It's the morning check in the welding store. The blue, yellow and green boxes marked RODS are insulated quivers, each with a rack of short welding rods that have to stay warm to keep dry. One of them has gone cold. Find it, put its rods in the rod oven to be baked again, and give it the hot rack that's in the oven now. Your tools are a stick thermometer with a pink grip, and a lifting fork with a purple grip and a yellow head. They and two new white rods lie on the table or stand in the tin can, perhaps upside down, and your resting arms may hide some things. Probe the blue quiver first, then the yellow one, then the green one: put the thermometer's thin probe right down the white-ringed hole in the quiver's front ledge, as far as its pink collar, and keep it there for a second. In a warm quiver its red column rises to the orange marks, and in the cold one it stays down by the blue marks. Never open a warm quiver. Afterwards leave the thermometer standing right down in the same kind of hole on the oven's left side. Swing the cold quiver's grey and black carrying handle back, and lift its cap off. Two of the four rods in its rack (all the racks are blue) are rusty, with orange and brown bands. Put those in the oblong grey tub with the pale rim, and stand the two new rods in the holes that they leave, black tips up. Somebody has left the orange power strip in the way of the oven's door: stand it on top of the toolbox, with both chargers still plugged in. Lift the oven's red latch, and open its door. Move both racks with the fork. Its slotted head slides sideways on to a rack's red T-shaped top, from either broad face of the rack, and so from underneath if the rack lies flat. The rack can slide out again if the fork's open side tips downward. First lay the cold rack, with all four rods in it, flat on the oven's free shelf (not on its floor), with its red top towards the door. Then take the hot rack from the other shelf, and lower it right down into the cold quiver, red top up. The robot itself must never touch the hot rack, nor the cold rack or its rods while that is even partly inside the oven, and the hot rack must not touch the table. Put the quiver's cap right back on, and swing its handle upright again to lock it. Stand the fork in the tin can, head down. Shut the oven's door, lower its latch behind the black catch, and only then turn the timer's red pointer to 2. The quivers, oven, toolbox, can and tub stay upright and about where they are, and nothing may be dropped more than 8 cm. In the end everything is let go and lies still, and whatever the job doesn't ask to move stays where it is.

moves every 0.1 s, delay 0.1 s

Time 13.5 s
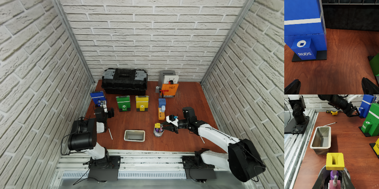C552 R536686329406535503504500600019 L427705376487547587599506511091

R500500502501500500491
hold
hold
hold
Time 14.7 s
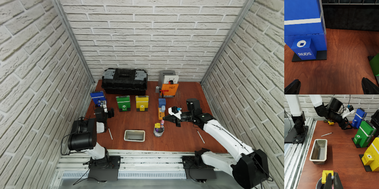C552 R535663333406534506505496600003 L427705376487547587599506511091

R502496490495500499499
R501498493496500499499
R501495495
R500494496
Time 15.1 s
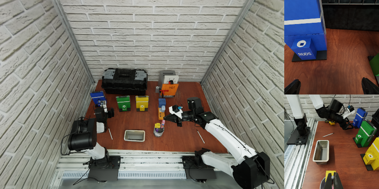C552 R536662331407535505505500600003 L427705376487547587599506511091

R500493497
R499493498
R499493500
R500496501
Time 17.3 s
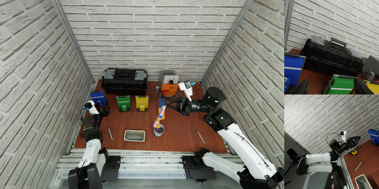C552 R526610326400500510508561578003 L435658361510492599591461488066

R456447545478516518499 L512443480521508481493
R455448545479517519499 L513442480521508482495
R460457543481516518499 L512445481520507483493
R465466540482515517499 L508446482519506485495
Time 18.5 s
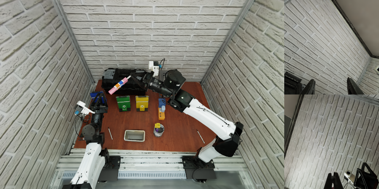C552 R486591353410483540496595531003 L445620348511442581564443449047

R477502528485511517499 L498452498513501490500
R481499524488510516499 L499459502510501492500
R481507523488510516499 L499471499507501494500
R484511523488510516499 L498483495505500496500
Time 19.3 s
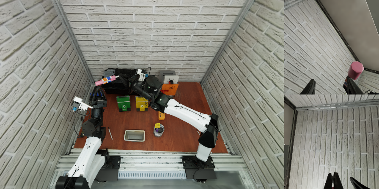C552 R471603364419482556481598504003 L444608349505432573558442443046

R496503510496506511499 L500492496
R496504509497505510499 L500494498
R496507509497505508499 L500496498
R495509508497504506499
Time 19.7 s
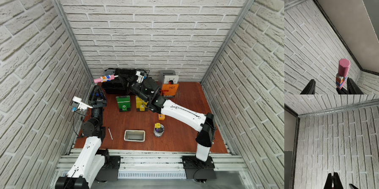C552 R470605366423479560474597500003 L444606348504431572558443442046

R495510507497504505499
R495510507498504505499
R495510507498504505499
R496508506499503505499
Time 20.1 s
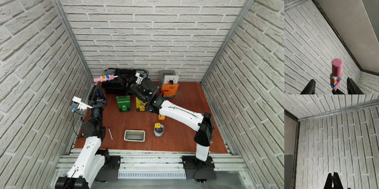C552 R469607368425479563471596497003 L444605348504430572558443441046

R498506505500503504499
R499504504500503503499
R499504503501503503499
R499504503500503502499
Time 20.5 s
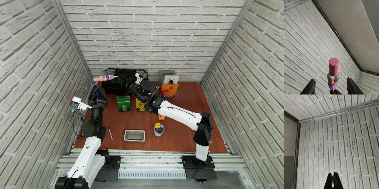C552 R468607368426479563470595496003 L444605348504430571558443441046

R498505503501502502499
R498506503
R498507503
R499505502
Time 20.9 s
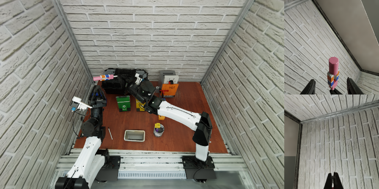C552 R468608369427477564468595497003 L444605348504430571558443441046

hold
R501498499
R501498499
hold
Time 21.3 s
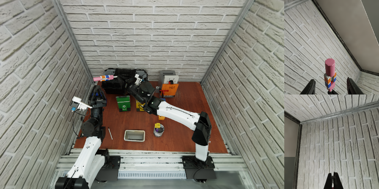C552 R468609369427477565468595497003 L444605348504430571558443441046

hold
L500497505
L500492510
L500492509
L500495507
L499501504
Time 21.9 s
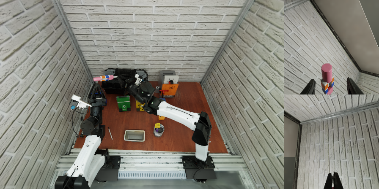C552 R468609369427477565468595497003 L444602349504429571558444441046

L499501503
L500501503
L501501503
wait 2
L500494505
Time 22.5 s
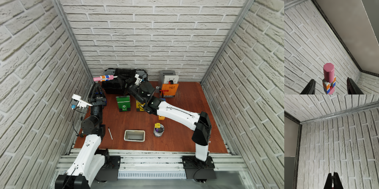C552 R468609369427477565468595497003 L444603350504430571557443441046

L501489509
L501486513
L501487514
L501493510
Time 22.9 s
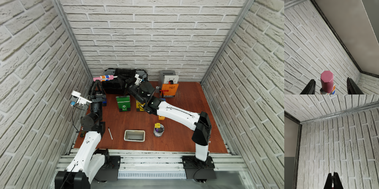C552 R468609369427477565468595497003 L445599353504430571557444441046

L501498505
hold
hold
L501501500500501500460
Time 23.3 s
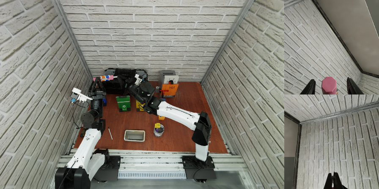C552 R468609369427477565468595497003 L445598355504430572557443441046

L501501500500501500460
L501501500500501500474
L502500499500501501483
L502500499500501501483
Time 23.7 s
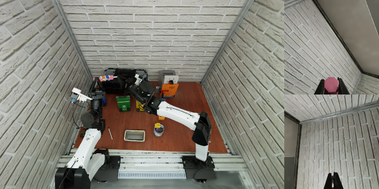C552 R468609369427477564468595497003 L444598355504431572557442442018

L502500499500501501483
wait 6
R500499500500500500528
R500499501500500500528
R500499501500500500519
L495500500
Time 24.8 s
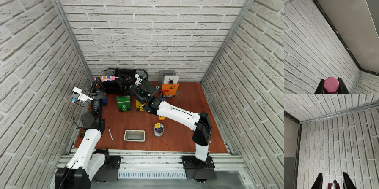C552 R468609369427477564468595497029 L446598355508431572557444440018

L494499500501497497490
L494499500501497497490
L494499500501497497490
L494499500501498498490
R509503493 L496499500
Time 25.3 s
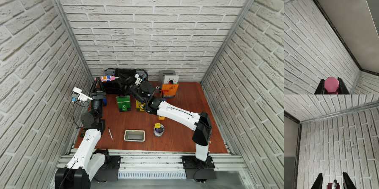C552 R468609369427477564468595497029 L445598355506431572557443441018

R517506486
R525509479
R528504475
R518499481502501503500 L493512508496499506490
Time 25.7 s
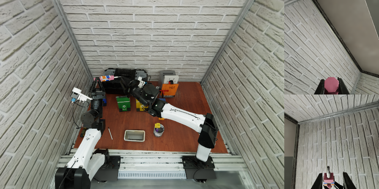C552 R474612364426480565471595495029 L445598355505430572557443441018

R509497490502501503500 L487523515492498511490
R501499497501501503500 L489526516491499512490
R499505501 L494533520489502514490
R499507501 L496537522487503516490
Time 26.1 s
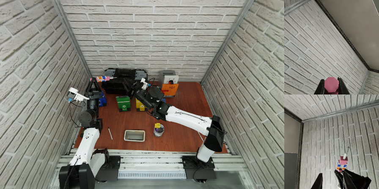C552 R477610361426477564468595497029 L439602358505434575564445447018

R499507501 L497533519489503515490
R499507501 L497534519488503516490
R498505500 L497534520488503518490
R498504500 L496530516490502517490
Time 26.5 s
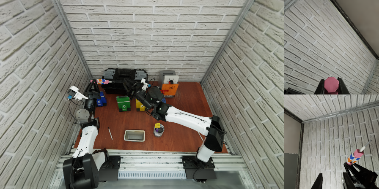C552 R477610361427477564468595497029 L434612365512445582571447454018

R498503500 L495532518490502517490
R498504501 L494532518490502519490
R498504501 L495527516491502517490
R498504501 L494527517491501518490
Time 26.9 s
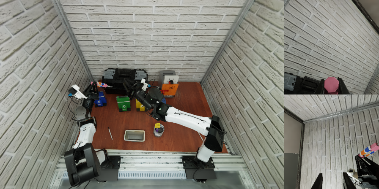C552 R477610361427476565467594498029 L429623371519458589578452460018

R498504501 L493525517492501520490
R498504501 L493520516493501518490
R498504501 L490525518491501518490
R498504501 L490527519490501519490
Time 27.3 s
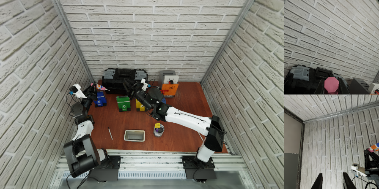C552 R477610361427476565467594498029 L425632376524470592585460465018

R499503501 L491523517492501517490
R499503501 L489528519491500517490
L488531520490500519490
L489526518491500517490
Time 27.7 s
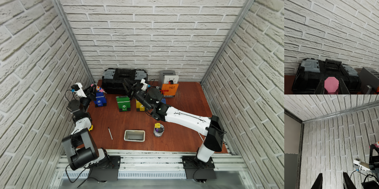C552 R477611361427477565467594497029 L421640381527482595590469468018

L487528518490500517490
L486531519489500518490
L488527517491500516490
L487530518490500516490
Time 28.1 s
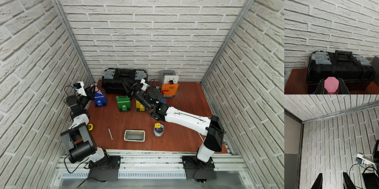C552 R477611361427477565467594497029 L416648387527496596594480473018

L488530516490500516490
L487528517491500516490
L491520511493500512490
L493518508495500510490
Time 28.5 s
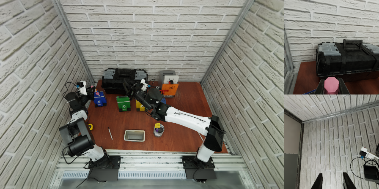C552 R477611361427477565467594497029 L412657392526509596596491475018

L495516506496500508490
L494515507497500507490
L494513506497500506490
L495510506498500505490
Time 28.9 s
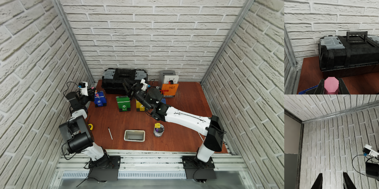C552 R477611361427477565467594497029 L411662393525514596597495475018

L496507505499500505490
L496506505499500505490
L496506505499500505490
L496506505499500504490
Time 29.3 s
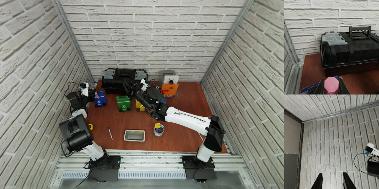C552 R477611361427477565467594497029 L410665394524517595597497476018

L497503505500501503490
L498501504
L498499503
L499497502
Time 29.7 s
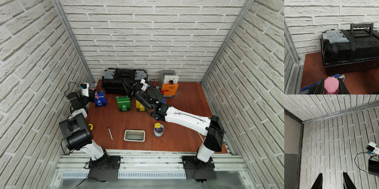C552 R477611361427477565467594497029 L409667395524519595597498476018

L499497502
L499497503
L500497502
hold
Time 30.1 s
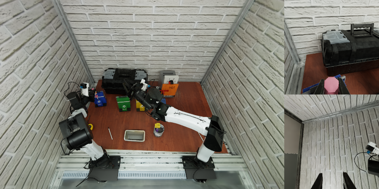C552 R477611361427477565467594497029 L409666395524518595597500476018

hold
hold
hold
hold
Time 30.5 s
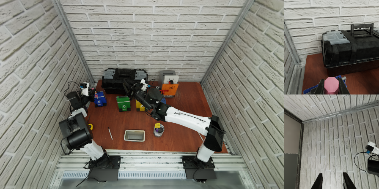C552 R477611361427477565467594497029 L409666396524518595597501475018

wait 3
L500503500
L500507500
L499511500
L499513500499500500490
L500510499
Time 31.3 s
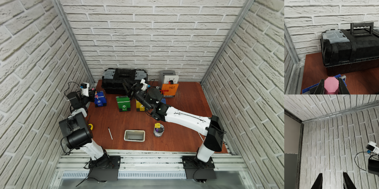C552 R477611361427477565467595497029 L409668396525519595597500475018

L501506498
L501504498
L501504498
L501504498
L501504498
L501505498
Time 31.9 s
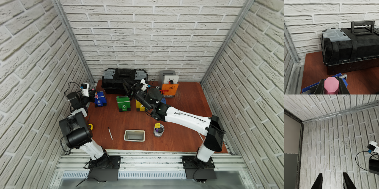C552 R477611361427477565467595497029 L408669396525519595597500475018

L501504498
L501509499
L500514500
L500521500
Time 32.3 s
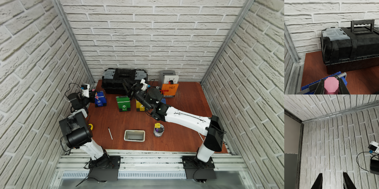C552 R477611361427477565467595497029 L409671395525519595597500475018

L500524500
L500515500
L500513500
L500511500
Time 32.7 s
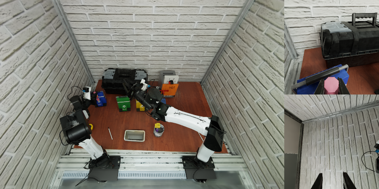C552 R477611361427477565467595497029 L409677395525519595597500475018

L500513500
L500512501
L500511500
L500508500
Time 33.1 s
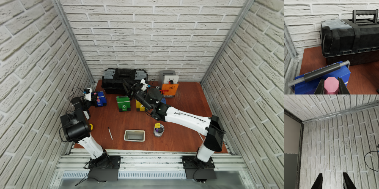C552 R477611361427477565467595497029 L409681395525519595597500475018

L500507500
L500508500
L500510500
L500508500
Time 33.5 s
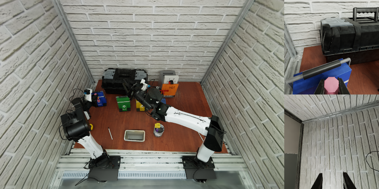C552 R477611361427477565467595497029 L409683395525519595597500475018

L500504500
L500503499
L500503499
L500503499
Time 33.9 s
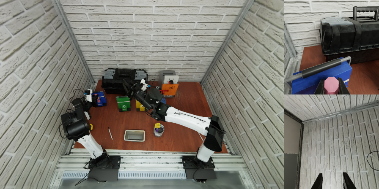C552 R477611361427477565467595497029 L409684396525518595597501475018

L500503500
L500503500
L500503500
L500503500
L500503500
L500503500
L500503500
L500503500
L500503500
L500503500
L500503500
L500503500
L500503500
L500503500
L500503500
L500503500
L500502500
L500503500
L499497502499500499509
L499491505
L499472505
L499454505
L499436503
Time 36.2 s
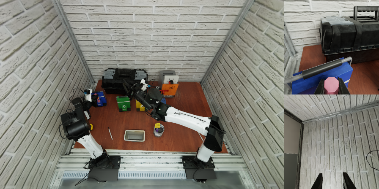C552 R477611361427477565467595497029 L408684396525521595597498475018

L500419502504500502500
L502430501506500503500
L503451500505500503500
L503472498504500502500
